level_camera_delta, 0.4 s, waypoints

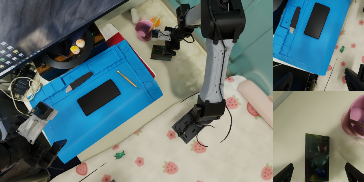R 144 835 468, -40 91 4, 7 -2 100, 94. L -244 516 15, 24 91 35, 82 0 -57, 94. Camera 868, 0 97 26, 100 0 0

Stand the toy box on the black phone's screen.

R500502498496501502501 L500500500499501501501
